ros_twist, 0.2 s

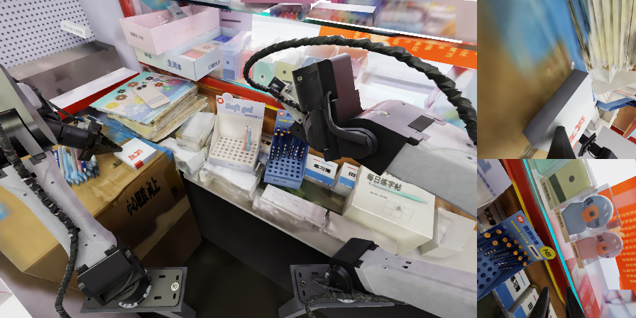R 293 -171 337, 88 -24 -41, 23 -54 81, 18. L 356 367 158, 30 -64 -71, 33 -63 71, 0. Camera -91 10 605, 67 -2 -74, -2 -100 1

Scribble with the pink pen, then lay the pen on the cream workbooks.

right_twist: {linear: {x: 0.055, y: 0.260, z: -0.076}, angular: {x: 0.59, y: -0.09, z: 0.14}}
right_gripper: {position: 0.018}
left_twist: {linear: {x: 0.000, y: 0.003, z: 0.000}, angular: {x: 0.00, y: 0.00, z: 0.02}}
left_gripper: {position: 0.000}
